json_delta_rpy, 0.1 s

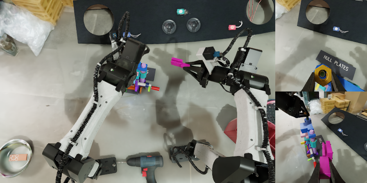R 328 -211 295, 57 74 -36, 79 -62 -1, 16. L 418 42 272, 72 13 -68, 16 -99 -1, 27. Camera 87 17 829, 30 -5 -95, -15 -99 0

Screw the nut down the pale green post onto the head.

{"right": {"grip": 0.00}, "left": {"position": {"x": 0.1, "y": -0.3, "z": -1.8}, "grip": 0.00}}
